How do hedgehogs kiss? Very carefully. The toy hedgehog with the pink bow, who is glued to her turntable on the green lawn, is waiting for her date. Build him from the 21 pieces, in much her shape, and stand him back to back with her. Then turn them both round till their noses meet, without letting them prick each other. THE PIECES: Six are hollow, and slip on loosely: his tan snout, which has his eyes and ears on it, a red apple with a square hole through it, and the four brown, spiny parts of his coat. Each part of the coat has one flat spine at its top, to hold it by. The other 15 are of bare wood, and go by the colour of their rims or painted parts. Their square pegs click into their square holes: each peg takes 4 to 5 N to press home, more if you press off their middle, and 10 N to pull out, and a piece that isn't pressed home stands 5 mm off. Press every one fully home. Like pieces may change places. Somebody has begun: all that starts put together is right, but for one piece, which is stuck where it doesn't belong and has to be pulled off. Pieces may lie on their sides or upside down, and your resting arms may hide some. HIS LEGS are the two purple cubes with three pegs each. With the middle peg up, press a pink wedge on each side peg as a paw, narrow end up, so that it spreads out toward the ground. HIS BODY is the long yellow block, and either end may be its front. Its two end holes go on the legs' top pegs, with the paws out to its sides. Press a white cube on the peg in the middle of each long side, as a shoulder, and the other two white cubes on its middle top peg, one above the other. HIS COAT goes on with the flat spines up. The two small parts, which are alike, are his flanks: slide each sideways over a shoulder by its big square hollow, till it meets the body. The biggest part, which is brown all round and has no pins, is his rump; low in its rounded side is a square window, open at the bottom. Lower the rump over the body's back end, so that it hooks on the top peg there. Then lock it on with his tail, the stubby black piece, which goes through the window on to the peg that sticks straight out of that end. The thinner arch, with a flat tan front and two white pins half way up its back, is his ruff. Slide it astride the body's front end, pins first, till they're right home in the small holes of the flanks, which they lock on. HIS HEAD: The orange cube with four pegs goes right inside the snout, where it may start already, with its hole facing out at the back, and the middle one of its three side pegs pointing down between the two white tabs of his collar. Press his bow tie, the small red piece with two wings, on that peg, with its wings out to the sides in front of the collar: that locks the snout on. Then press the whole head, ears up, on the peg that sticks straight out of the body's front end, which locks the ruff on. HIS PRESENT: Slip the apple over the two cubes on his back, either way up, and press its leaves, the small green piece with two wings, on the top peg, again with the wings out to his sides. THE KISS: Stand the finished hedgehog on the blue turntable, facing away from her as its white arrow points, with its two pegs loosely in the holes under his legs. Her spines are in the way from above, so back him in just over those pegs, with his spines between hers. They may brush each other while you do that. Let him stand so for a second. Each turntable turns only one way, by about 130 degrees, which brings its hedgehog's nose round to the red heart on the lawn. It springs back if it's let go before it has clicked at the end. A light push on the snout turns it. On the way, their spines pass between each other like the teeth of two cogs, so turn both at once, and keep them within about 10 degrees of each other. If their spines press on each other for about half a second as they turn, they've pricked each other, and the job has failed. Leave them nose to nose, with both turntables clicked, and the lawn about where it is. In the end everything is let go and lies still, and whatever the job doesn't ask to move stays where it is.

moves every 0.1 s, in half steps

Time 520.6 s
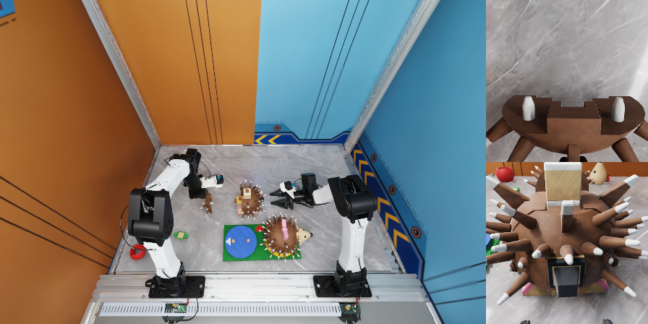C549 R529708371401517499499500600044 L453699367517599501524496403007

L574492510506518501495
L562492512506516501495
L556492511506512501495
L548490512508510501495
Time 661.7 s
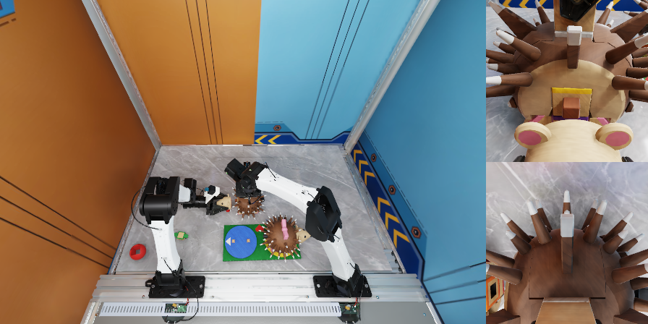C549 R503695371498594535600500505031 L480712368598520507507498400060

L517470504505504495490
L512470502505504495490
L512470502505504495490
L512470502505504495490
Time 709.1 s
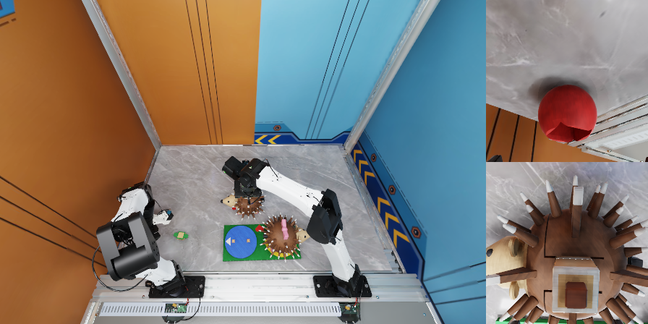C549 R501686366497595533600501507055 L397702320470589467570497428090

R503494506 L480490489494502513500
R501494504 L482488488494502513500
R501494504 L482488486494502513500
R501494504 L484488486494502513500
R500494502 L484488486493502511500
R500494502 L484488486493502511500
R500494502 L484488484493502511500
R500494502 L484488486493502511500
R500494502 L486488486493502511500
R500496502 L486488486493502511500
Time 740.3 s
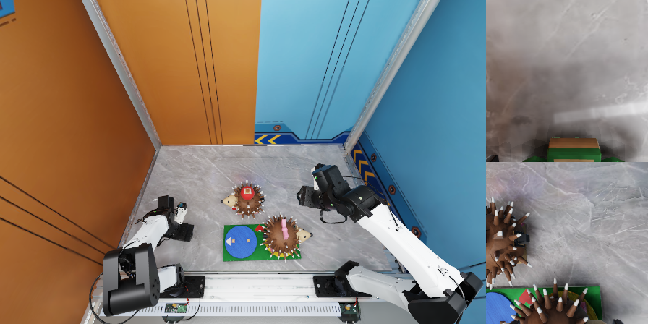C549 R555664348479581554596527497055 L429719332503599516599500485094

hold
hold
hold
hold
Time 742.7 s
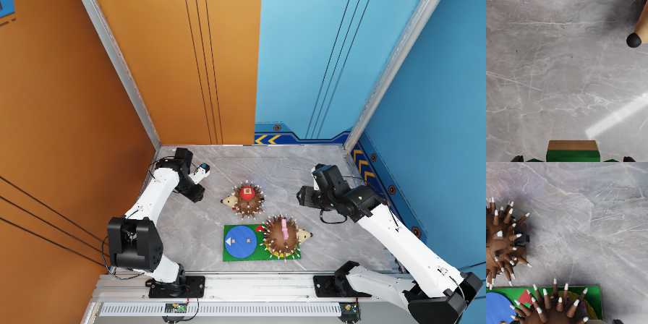C549 R555664348479581554596527497055 L448684363511598519580503440063

L560460540498536500490
L565462536498536500490
L569464533498538500490
L569466529498536502490
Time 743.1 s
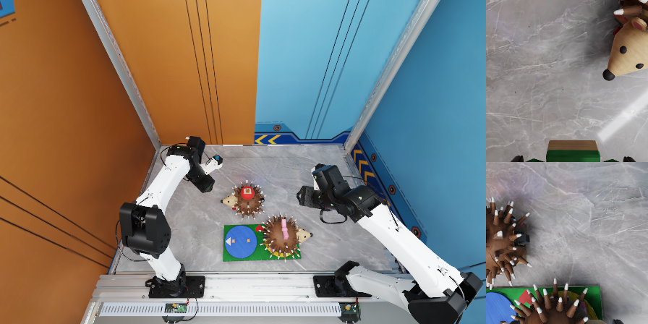C549 R555664348479581554596527497055 L459678371514597518568504427063

L572468527500538502490
L573472520498538502490
L571474517498536502490
L577478514498536500490
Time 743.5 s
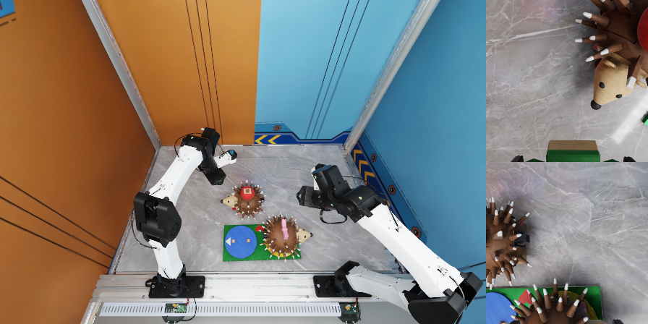C549 R555664348479581554596527497055 L472674376517597517554506416063

L578482510498536502490
L575484506498536502490
L579488499498536502490
L580490495498538502490
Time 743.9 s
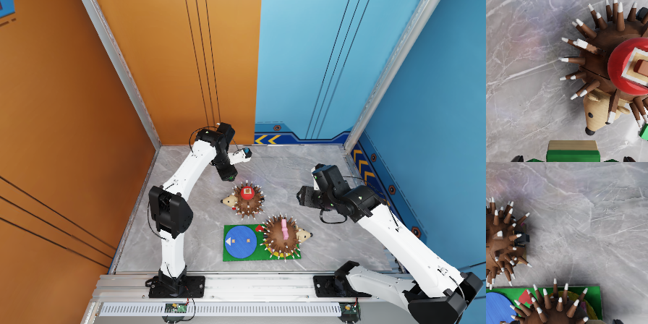C549 R555664348479581554596527497055 L483671379519597516540507409063

L576492492498536502490
L579498485496536503490
L577506475496536503490
L573508474494536503490
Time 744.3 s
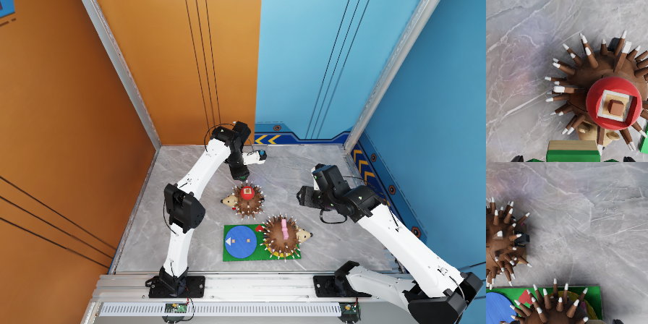C549 R555664348479581554596527497055 L498670378522597513521508403063

L549520461489532506490
L526524456487526508490
L505530451483522510490
L500526456485518510490
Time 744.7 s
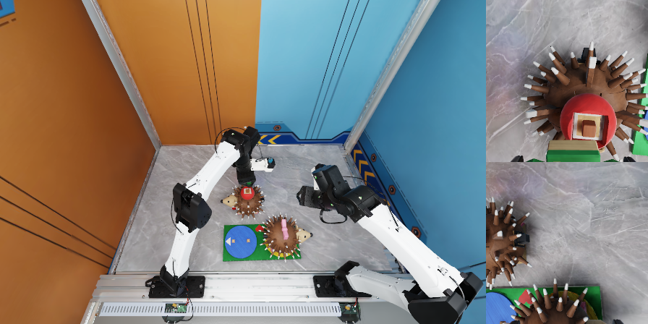C549 R555664348479581554596527497055 L504674373520598505509504400063

L498520470491512507490
L499520478494510503490
L500516484498506500490
L501504492502506498490
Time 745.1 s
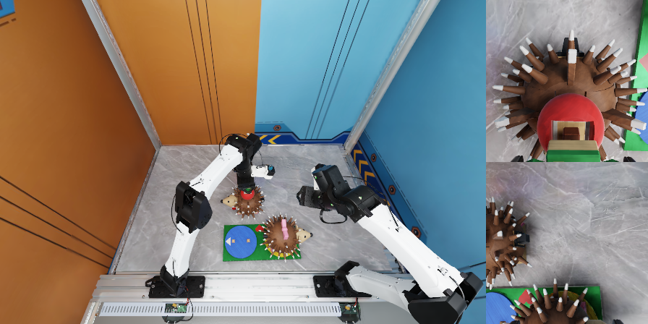C549 R555664348479581554596527497055 L503682370515599498506497400063

L506488497507504495490
L504480499507504495490
L502484500505502495490
L500482498503502495490
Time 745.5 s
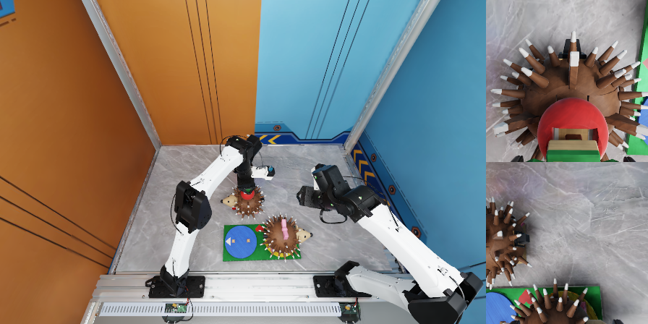C549 R555664348479581554596527497055 L503683370516599499505498400063

L499482496
L499480496
L501478496
L499478494
L501478494
L501480494
L501480494
L499480496
L499478496
L499480494
L499480494
L499480494
L501478494
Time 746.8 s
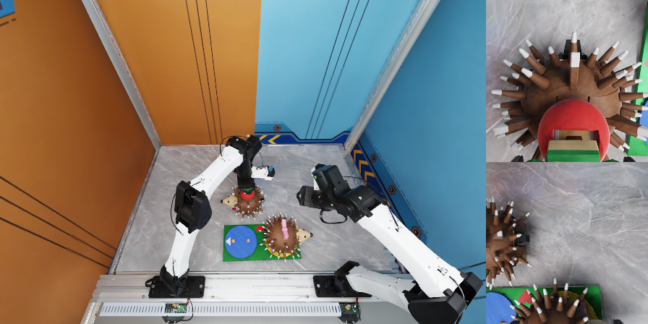C549 R555664348479581554596527497055 L503683370516599499505498400063

L501478494
L499478494
L499480496
L499480496
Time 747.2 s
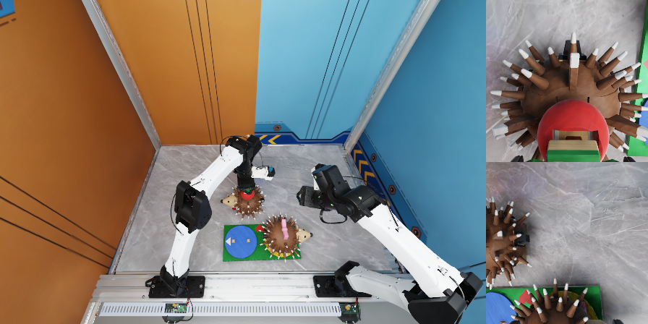C549 R555664348479581554596527497055 L503683370516599498505498400063

L499478496
L499480496
L499480496
L499478496
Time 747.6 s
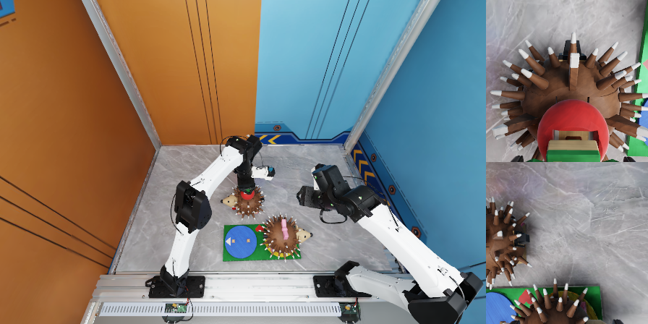C549 R555664348479581554596527497055 L503683370516599498505498400063

L499478496
L499480496
L499484496
L499492496
L499496496
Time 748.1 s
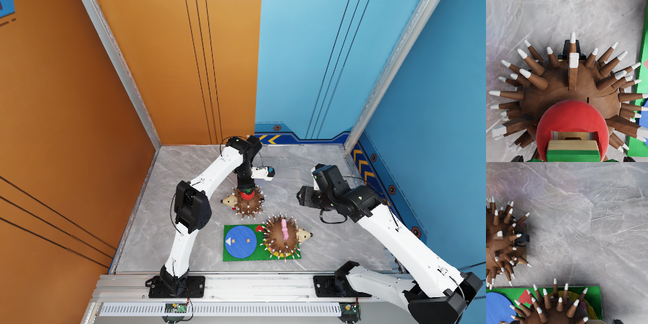C549 R555664348479581554596527497055 L503684370516599498505497400063

L502498498
L502492500506502497490
L502490500
L500486500
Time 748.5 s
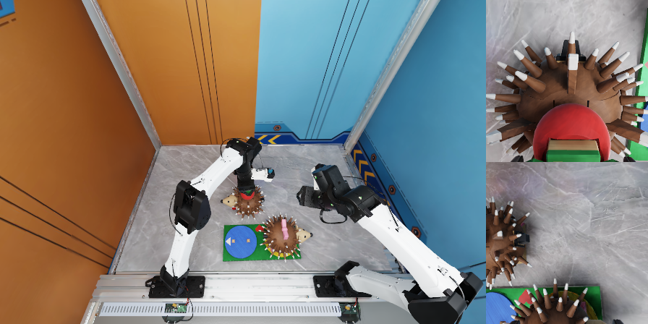C549 R555664348479581554596527497055 L503686370516599498505497400063

L498482500
L500482500
L500482500
L498482500
L498482500
L500482500
L500482500
L498482500
L498482500
L500482500
L495512497498502502490
L491538491493502505490
L489544491493502507490
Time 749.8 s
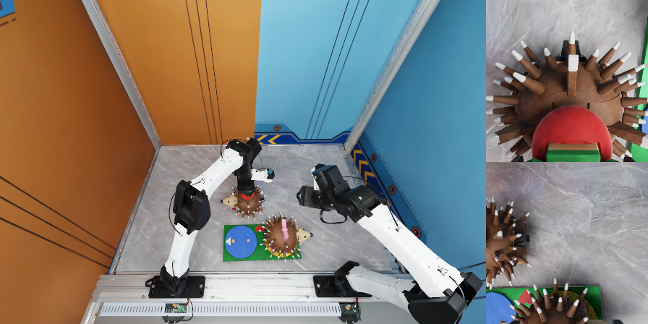C549 R555664348479581554596527497055 L503687370516599498505497400063

L486548488489502510490
L483552482486502514490
L483552482484502514490
L483552482484502514490
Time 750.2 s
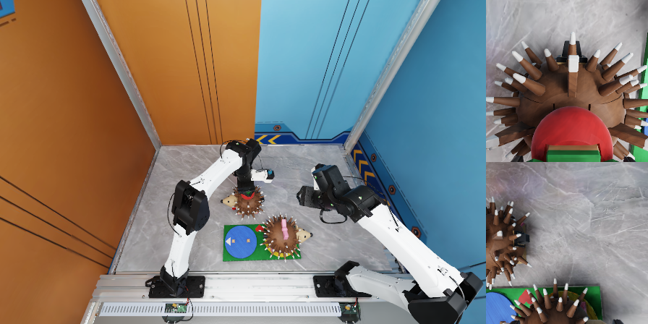C549 R555664348479581554596527497055 L503687370517599499505498400063

L483552482484502514490
L483552482484502514490
L493522491493502505490
L502490500502502498490
L502496498
L501502496498502500490
L499502496
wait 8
L500502498498500500527
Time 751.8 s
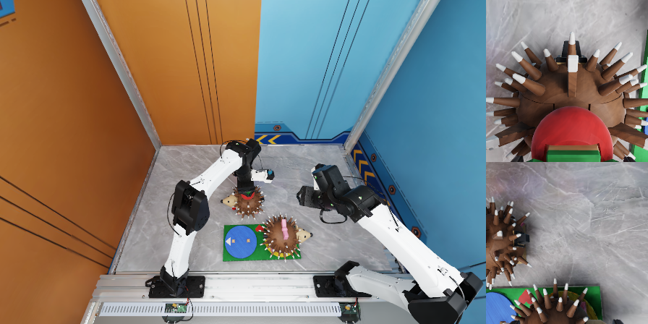C549 R555664348479581554596527497055 L503687370517599499504498400064

L500502498498500500527
L500502498498500500523
hold
hold
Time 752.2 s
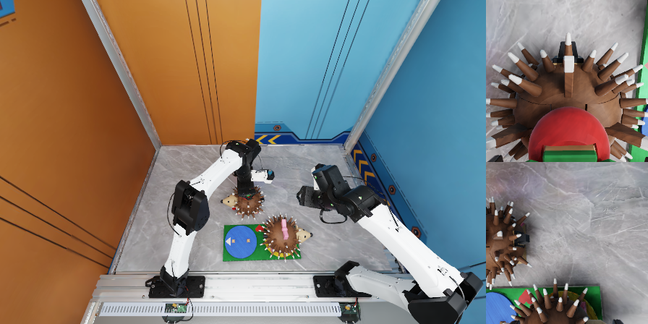C549 R555664348479581554596527497055 L503687369517598498504497400089

hold
L495480505
L491458505
L487440506502498500500
L478438503
